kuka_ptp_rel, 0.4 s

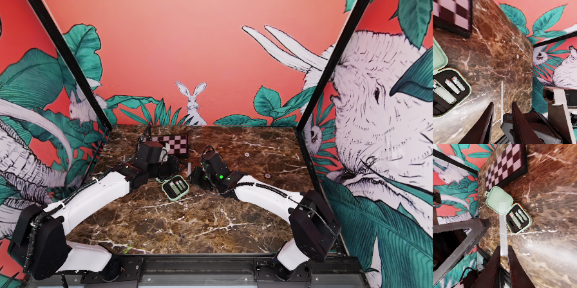R joints 47 90 60 -10 -10 59, 294 35 169, 40 65 -64, 1 -71 -71, 11. L joints -32 81 56 -16 16 -51, 334 71 187, 50 -59 -63, 6 -70 71, 28. Camera -105 -49 869, 64 -2 -77, -1 -100 2

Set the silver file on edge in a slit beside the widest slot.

R: PTP_REL {A1 0.01, A2 0.14, A3 0.11, A4 -0.14, A5 0.00, A6 -0.06}
R: GRIP(6.0)
L: PTP_REL {A1 -1.42, A2 1.51, A3 -0.74, A4 2.29, A5 -0.97, A6 -1.01}
L: GRIP(27.5)
